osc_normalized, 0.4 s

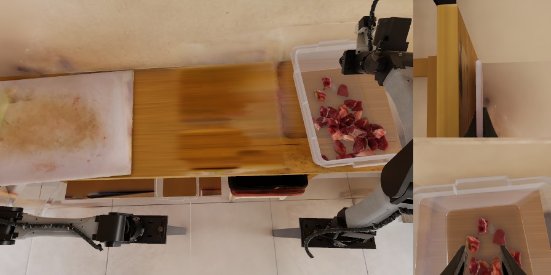R 487 -350 185, 62 1 -78, 1 -100 0, 39. L 144 923 23, 85 53 0, 2 -2 100, 3. Camera -6 22 872, 34 7 -94, 2 -100 -7

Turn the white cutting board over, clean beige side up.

[0.000, 0.000, 0.000, 0.000, 0.000, 0.000, 0.16, -0.037, -0.025, 0.747, 0.339, -0.013, 0.034, 1.00]
